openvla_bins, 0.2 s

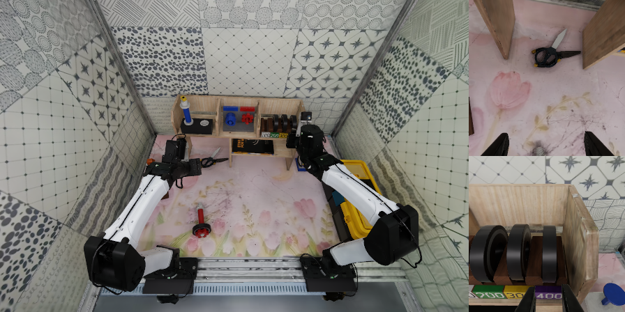R 259 -105 801, 4 -56 82, 100 5 -2, 25. L -182 46 805, 12 -1 99, 99 -11 -12, 69. Camera 881, 1 -62 -78

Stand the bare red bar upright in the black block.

128 128 128 128 128 128 68 134 162 127 77 124 123 197
